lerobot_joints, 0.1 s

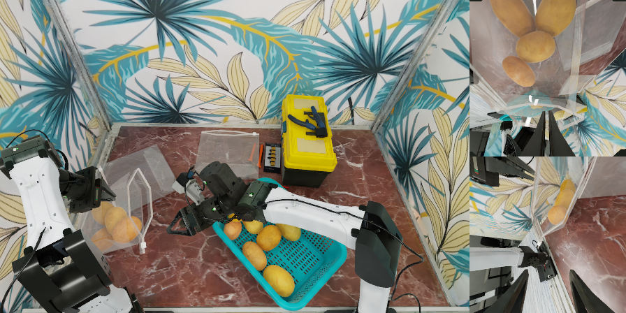R joints 58 110 90 -21 -33 31, 191 191 209, -15 83 -54, 62 -35 -70, 56. L joints 33 87 89 -92 30 -62, 260 371 234, 26 -41 -87, 96 14 22, 4. Camera -118 68 875, 63 -3 -78, -1 -100 3
{"right_j1.pos": 58.0, "right_j2.pos": 109.6, "right_j3.pos": 90.2, "right_j4.pos": -20.9, "right_j5.pos": -32.8, "right_j6.pos": 31.2, "right_grip.pos": 60, "left_j1.pos": 33.5, "left_j2.pos": 87.1, "left_j3.pos": 89.3, "left_j4.pos": -91.7, "left_j5.pos": 29.9, "left_j6.pos": -62.4, "left_grip.pos": 4}

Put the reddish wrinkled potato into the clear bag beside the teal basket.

{"right_j1.pos": 63.4, "right_j2.pos": 107.0, "right_j3.pos": 84.1, "right_j4.pos": -14.4, "right_j5.pos": -22.3, "right_j6.pos": 47.2, "right_grip.pos": 48, "left_j1.pos": 28.5, "left_j2.pos": 92.2, "left_j3.pos": 90.3, "left_j4.pos": -92.4, "left_j5.pos": 19.3, "left_j6.pos": -59.3, "left_grip.pos": 0}
